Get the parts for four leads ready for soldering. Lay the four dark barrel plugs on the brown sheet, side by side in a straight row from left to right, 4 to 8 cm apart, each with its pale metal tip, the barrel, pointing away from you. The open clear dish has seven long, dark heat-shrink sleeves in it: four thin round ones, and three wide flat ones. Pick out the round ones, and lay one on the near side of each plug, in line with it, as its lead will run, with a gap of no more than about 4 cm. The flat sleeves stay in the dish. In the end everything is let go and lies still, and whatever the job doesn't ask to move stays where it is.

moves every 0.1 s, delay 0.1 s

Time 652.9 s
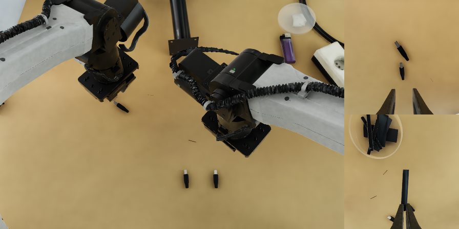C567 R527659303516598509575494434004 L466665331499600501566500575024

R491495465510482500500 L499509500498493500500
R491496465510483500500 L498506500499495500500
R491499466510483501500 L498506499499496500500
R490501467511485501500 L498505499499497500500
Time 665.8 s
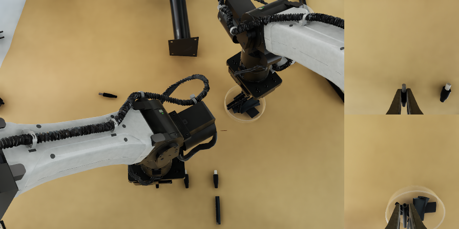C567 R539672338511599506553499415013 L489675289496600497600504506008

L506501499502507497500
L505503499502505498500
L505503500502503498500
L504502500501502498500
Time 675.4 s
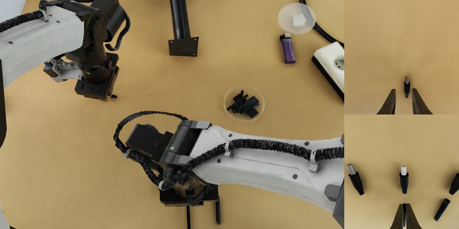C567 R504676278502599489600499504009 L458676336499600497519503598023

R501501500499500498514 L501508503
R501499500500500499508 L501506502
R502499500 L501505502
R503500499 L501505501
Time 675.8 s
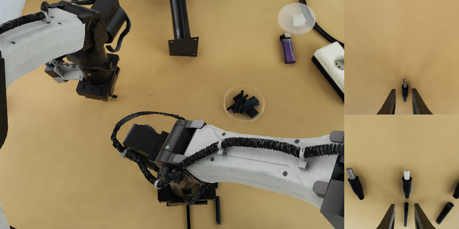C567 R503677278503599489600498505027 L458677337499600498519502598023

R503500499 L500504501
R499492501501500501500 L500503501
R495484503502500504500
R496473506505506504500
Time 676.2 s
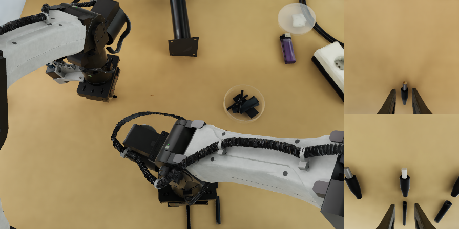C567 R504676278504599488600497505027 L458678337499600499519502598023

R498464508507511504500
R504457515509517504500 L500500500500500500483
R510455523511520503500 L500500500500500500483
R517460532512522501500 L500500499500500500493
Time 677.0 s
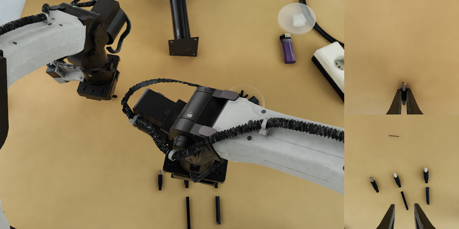C567 R507661289500600499598499478027 L458678337500600499519501598008

R526478544513522498500 L502485503501500499500
R527482545513522497500 L502477503
R528484545513522497500 L501469503
R527486546513522496496 L500464500
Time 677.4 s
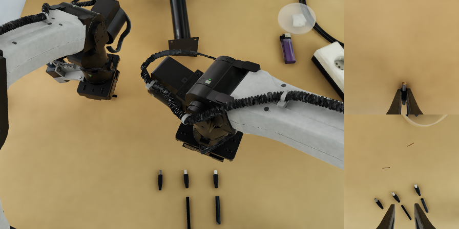C567 R514657301504600506591499459027 L459677338500600499519501598008

R527490546512522495500 L499461496499500500500
R528495546511522494500 L499466495
R529500545510522493500 L500468497
R530503544509522492500 L500473498
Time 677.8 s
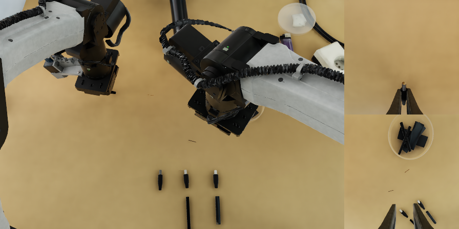C567 R520654314509599513582501442024 L458674338499600497519503598008

R529503543510522492500 L500475498
R522501533508517494500 L501475500
R521502529508516494500 L501475500503500498500
R519503526508514494500 L502477501503500498500
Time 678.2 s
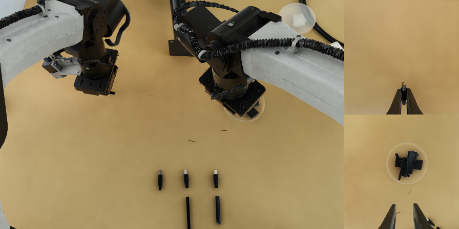C567 R527656324517597515571499429024 L458672337498600496519504598008

R519504527507514494500 L501485501
R518504523507512494500 L501494500
R515505517506512495500 L500502498
R514506511506511495500 L500504498
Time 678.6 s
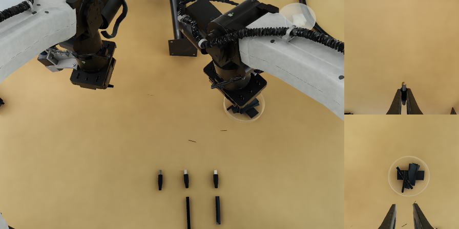C567 R530658330522596516563498423024 L458666338500600499519501598008

R512507510506510495500 L501504499
R512508509506510495500 L501504500
R512509509506510495500 L501504500
R512510508505509495500 L501503500
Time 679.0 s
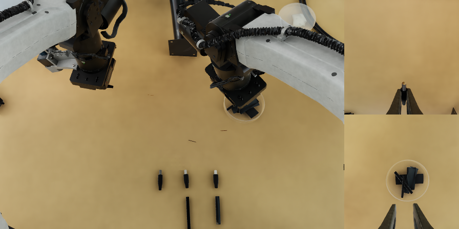C567 R531660330525595516559498419024 L458666338500600499519501598008

R512511508505509495500 L501503500
R511509508505508496500 L501503500
R510506508505506497500 L501503500
R510504508505505497500 L501503500
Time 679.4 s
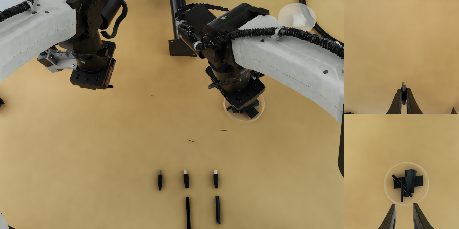C567 R532662330528595515555497416024 L458666338500600499519501598008

R509503507505504497500 L501503500
R509503507505504497500 L501503500
R509504507505504497500 L500503500
R508504506504504498500 L500503500
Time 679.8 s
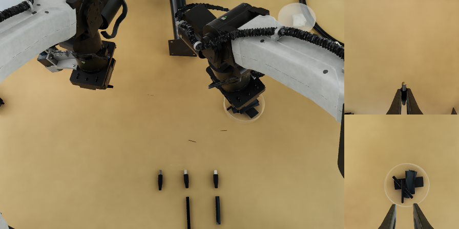C567 R532662331529594516554497416024 L458666338500600499519501598008

R506503504503503499500 L500503500
R502501503 L500503500
L500503500
L500503500
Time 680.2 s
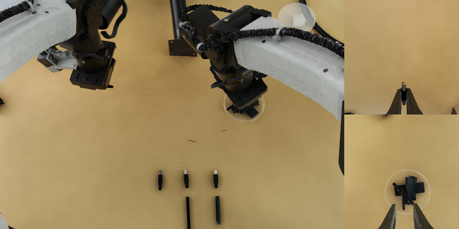C567 R534663332531593518551499414024 L458666338500600499519501598008

L500502500
hold
hold
hold
R501505500499499500488 L502501495500508500500
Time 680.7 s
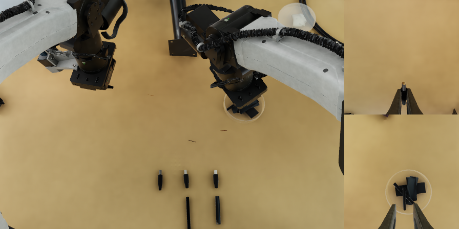C567 R534663332531593518551500414024 L458667337499600498519502598008

R502511501499499500488 L504501489500516500500
R503515502499499500493 L508500478500522500500
R504518504 L513496471501526499500
R505519506 L518488468504528498500
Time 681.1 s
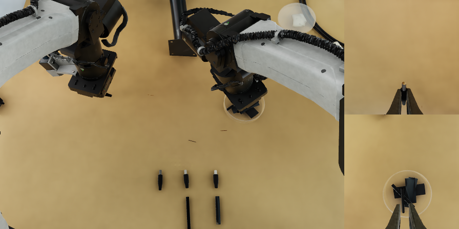C567 R535666332531593518550499414012 L457671333497600494531507595008

R505520507 L521481470506529496500
R504517506 L521480472507529495500
R502514506500497501500 L520483472506529496500
R500509505500497501500 L519487470505529496500
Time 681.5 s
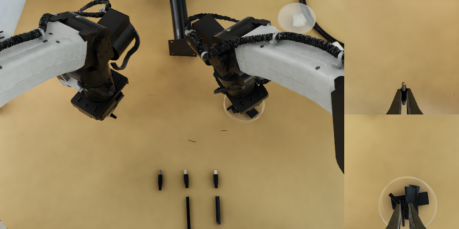C567 R537671333532593517549499413012 L462670321497600494556507583008

R499506504500497500500 L519488469505529496500
R499504503 L518488469505528496500
R500504501 L519488470505528496500
R500503501499497500500 L519490470505528496500
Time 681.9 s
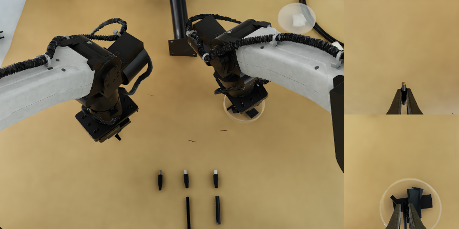C567 R537672334531593518550501413012 L466670310496600494577507564008

R500503501499497499500 L519492470504528496500
R500503501 L518494469504528496500
R501502500 L518494470504528495500
L517496472504526495500
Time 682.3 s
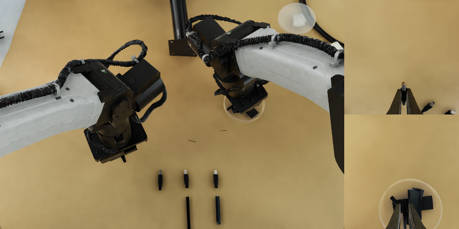C567 R537673334531593518552499414012 L470671299495600495592507540008

L516497476504523495500
L515498482504520495500
L512500488504518495500
L511500493504516494500
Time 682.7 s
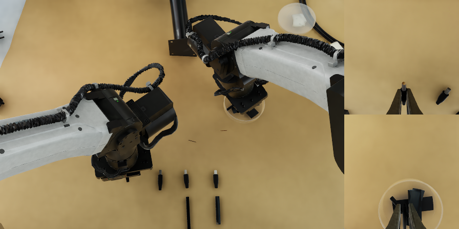C567 R537673334531593518552499415012 L473674291494600495598507518008

L510500496504514494500
L510499497504513494500
L510498498504511495500
L509499499503508495500
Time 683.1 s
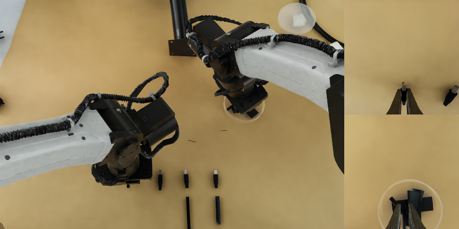C567 R537673334531593518552499415012 L473676289495600496600505506008

L509500500503506496500
L507501500503504496500
L507500499503503497500
L506499499502502497500
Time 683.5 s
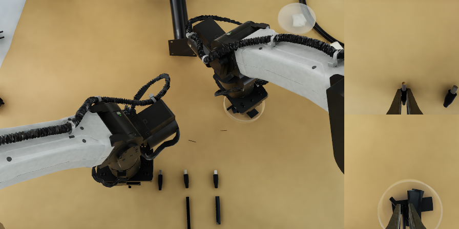C567 R537673334531593518552499415012 L474678289497600497600503502008

L506497499502502497500
L505497499502502498500
L505497498502502498500
L505497498502502498500
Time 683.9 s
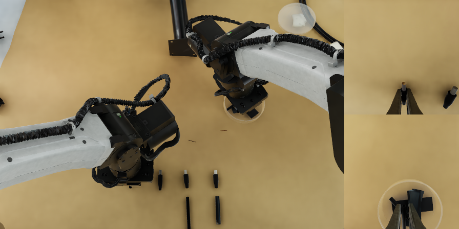C567 R537673334531593518552499415012 L475678289497600498600503501008

L504497499
L503497499
L502497500
L502497500
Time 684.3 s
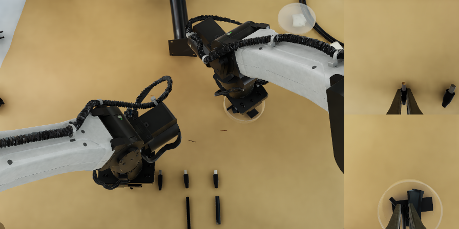C567 R537673334531593518552499415012 L475678288498600499600502500008

L501497501
L501497501
L500498501
hold
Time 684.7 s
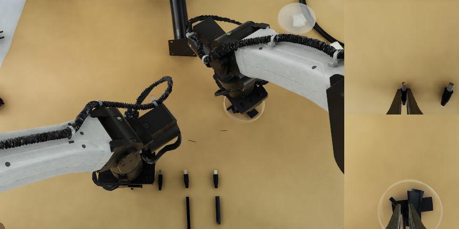C567 R537673334531593518552499415012 L476677288499600499600501499008

hold
hold
hold
R499499501500500501488 L500501501
R499499501500500501488 L500502500
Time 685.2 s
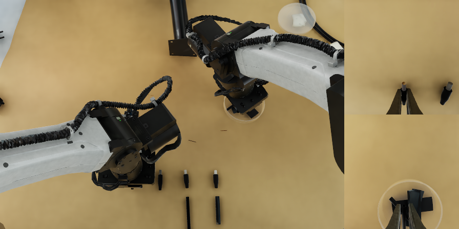C567 R537673334531593518552499415008 L476677288499600499600501499008

L500502501499500500510
L500502500499500500510
L500502500500500500507
hold
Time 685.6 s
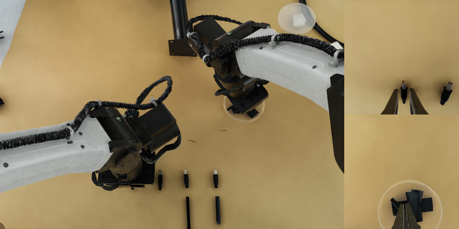C567 R537673334531593518552499415003 L476677288499600499600501499017

hold
hold
L500501500499499501514
L499501500499499501514
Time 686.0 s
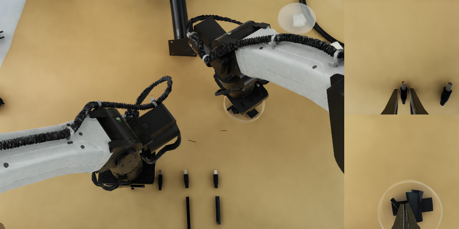C567 R537673334531593518552499415003 L476678288499600500600501499020

L499501500499500501508
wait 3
R498491502 L503493502500500500500
R497484504501500501498 L506484504501500499500
R494477499500496502498 L504473504
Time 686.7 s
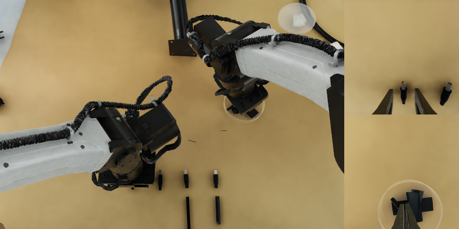C567 R537673334531593518552500415002 L476677289500600500600500499030

R492473490498491502498 L499465503
R487478476495487502498 L482466501
R482486467494485501498 L467468501
R476495459492483500498 L455476502498500502500
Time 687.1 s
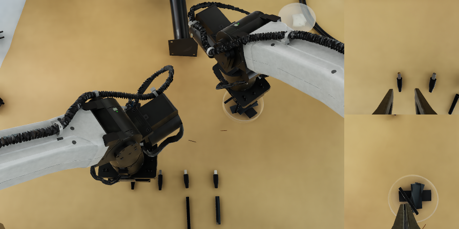C567 R534665334525594523557505418002 L477670291502600501600498499030

R476502455490482499498 L449485499497500504500
R478504456490483499498 L448492496496502505500
R480504457491484499498 L450493496496503504500
R480503457492484499498 L453491498498503502500
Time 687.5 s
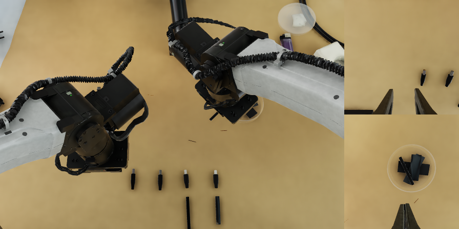C567 R524662324518596523570504428002 L463665293501600501600499502030

R479503457492484499498 L454491499498503502500
R479504458492484499498 L455492498498504502500
R480505459492484499498 L455494498498504502500
R482507458492484498498 L455494498498505501500
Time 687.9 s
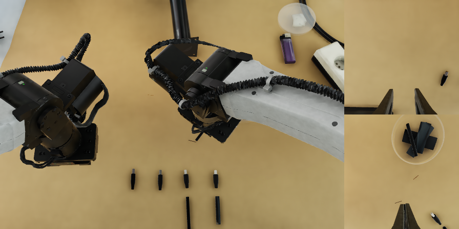C567 R515662314511597522580505440002 L450662296500600501600500503030

R482507458492484498498 L456494498498505501500
R480506459492484498498 L457492500498505501500
R479505461492484499498 L459491500499506501500
R478505462493484499498 L460489502500506501500
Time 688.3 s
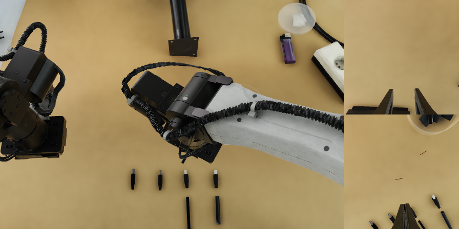C567 R506662303506598520588504453002 L436660298500600500600500504030

R477505463493484499498 L461485505501506500500
R475507462493484499498 L468489500500506500500
R474509463493484498498 L475492497499506500500
R474513464493484498498 L487494494499506500500
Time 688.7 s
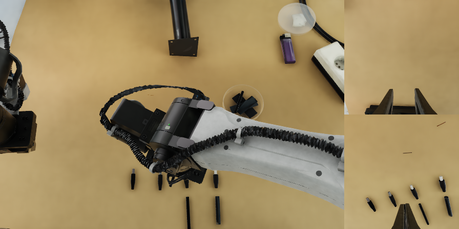C567 R499662292501599516594505468002 L424659299500600500600500504030

R476518465492484496498 L494494495499505500500
R485518475493488496498 L498495496500503500500
R486519478494489496498 L499495497
R487519481495490497498 L499495497
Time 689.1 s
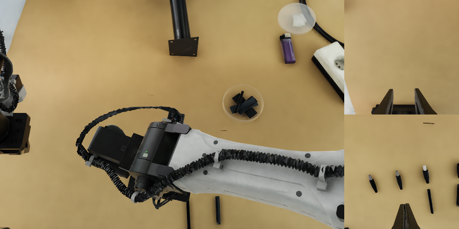C567 R492664284498599512598504480002 L422659299500600498600500499030

R485520480496490497498 L499494497
R486519482496491497498 L499495497
R489519488496492498498 L499496499
R492519494497492499498 L499497500
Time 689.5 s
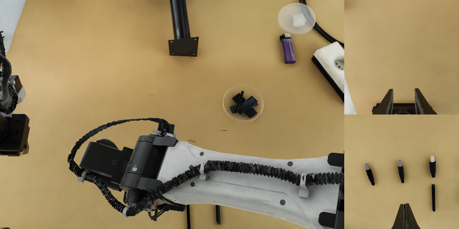C567 R490667279500600509599501488002 L422658298500600499600500499030

R495520496497493498498 L499498501
R497522496497493498498 L500498502
R500525496496493496498 L500499502
R502526496496493496498
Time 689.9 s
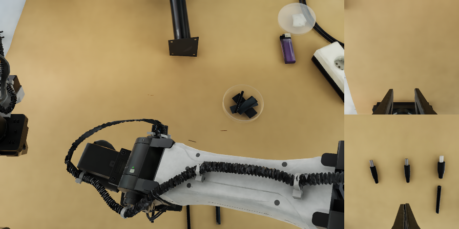C567 R488668278497600508600503493002 L422658298500600498600500499030

R504527495496494495498
R505525494497495495498
R505522495497497496498
R505520495497498496498
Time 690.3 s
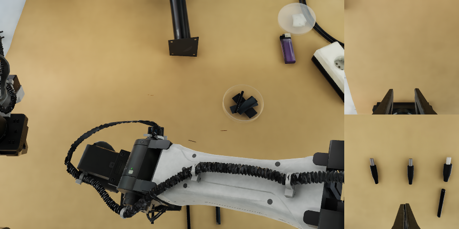C567 R487670278497600507600503497002 L422658298500600499600500499030

R505519495497498496498
R505518496497498496498
R505518496497498496498
R505516496498499496498
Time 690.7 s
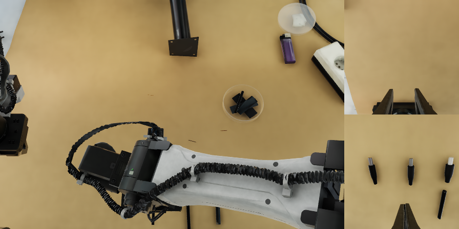C567 R488671278498600506600502498002 L422658298500600499600500499030

R503510497499499497498
R501504499
hold
hold
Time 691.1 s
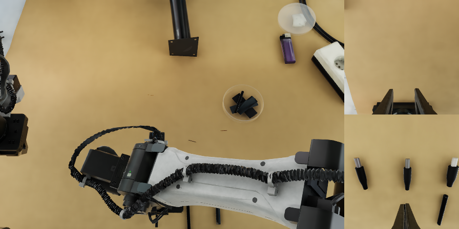C567 R489675277501600504600499499002 L422658298500600499600500499030

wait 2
R502503500499500499498
R505507499499500498498
R505507499
R504506499
R501503499
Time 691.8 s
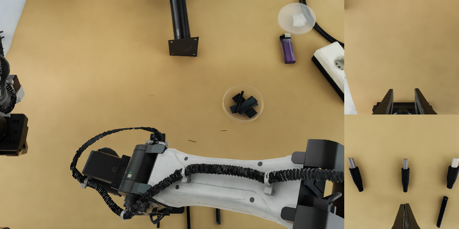C567 R490676277502600504600498500002 L422658298500600499600500499030

hold
R500501500500500499514
R501501500500500499511
R501500500500500499507
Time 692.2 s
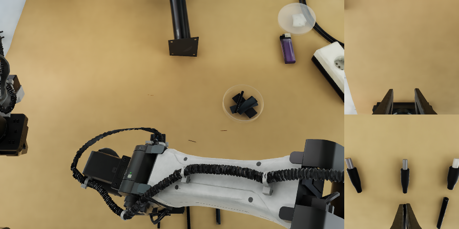C567 R490677277502600504600498500009 L422658298500600499600500499030

hold
hold
hold
R500498500500500500514
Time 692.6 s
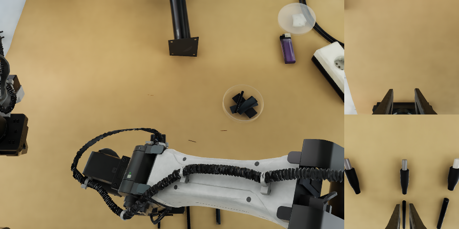C567 R490677277503600503600497500013 L422658298500600499600500499030

R500498500500501500514
R500498500500501500508
hold
hold
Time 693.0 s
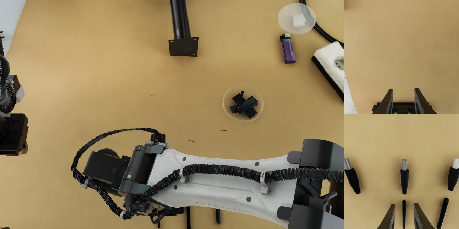C567 R490677277503600503600497500026 L422658298500600499600500499030

hold
R497491501501500502500
R495483502501500504500
R497472505501502504500
R499462507501504504500
R506454515501505504500
R514452522501506504500
R522457528500506502500
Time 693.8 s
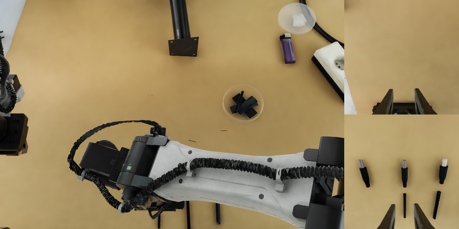C567 R490670279501600504600499497026 L422658298500600499600500499030

R526463529499505501500
R526469529499504501500
R527472529499503502500
R526473529500502503500
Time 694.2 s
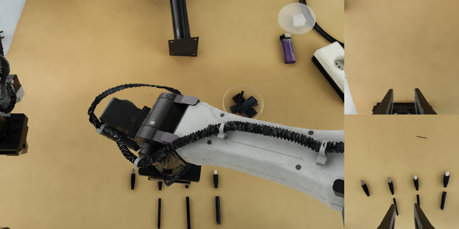C567 R498662290502600503599498487026 L422658298500600499600500499030

R525474531500501503500
R524476531501501503500
R524478532501501503500
R525481532501501503500
